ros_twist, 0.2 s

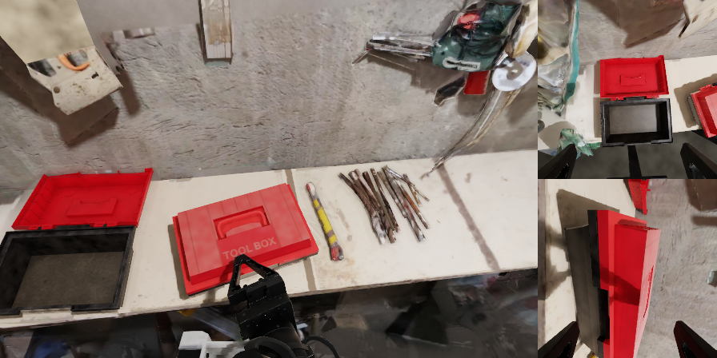R 206 11 96, 86 35 -37, 34 16 93, 84. L 277 347 300, 47 -2 -88, -2 -100 2, 95. Camera 60 -13 555, 58 -1 -81, -2 -100 1

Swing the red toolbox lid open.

right_twist: {linear: {x: 0.007, y: 0.006, z: -0.020}, angular: {x: 0.02, y: 0.01, z: 0.01}}
right_gripper: {position: 0.084}
left_twist: {linear: {x: 0.000, y: 0.000, z: 0.000}, angular: {x: 0.00, y: 0.00, z: 0.00}}
left_gripper: {position: 0.095}
